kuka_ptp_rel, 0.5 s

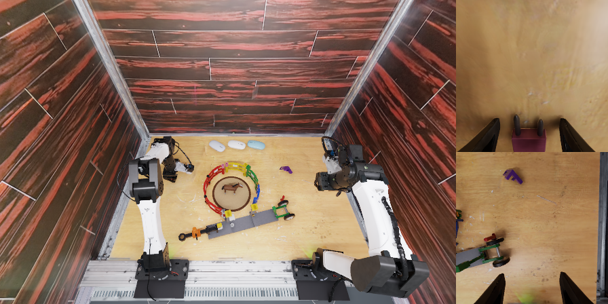R joints -7 71 74 -71 -3 -7, 265 -330 234, 38 0 -92, 0 -100 0, 60. L joints 4 131 101 -59 -1 95, 433 341 17, 0 1 -100, -100 1 0, 61. Camera -114 51 911, 62 0 -78, 0 -100 0

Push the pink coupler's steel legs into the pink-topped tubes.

R: GRIP(60.2)
L: PTP_REL {A1 -0.08, A2 -0.03, A3 0.03, A4 0.04, A5 -0.02, A6 -0.14}
